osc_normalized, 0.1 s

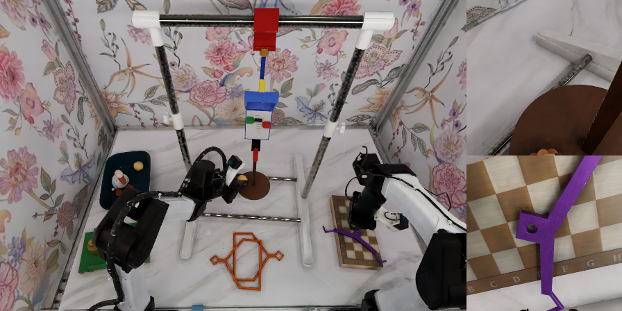R 244 -301 109, -1 0 -100, -93 36 0, 25. L 402 27 113, 53 -75 -39, -81 -58 0, 27. Camera -129 59 887, 64 0 -77, -1 -100 0

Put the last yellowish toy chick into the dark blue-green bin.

[0.000, 0.000, 0.000, 0.000, 0.000, 0.000, 0.45, -0.030, 0.038, 0.048, 0.000, 0.000, 0.000, 0.59]
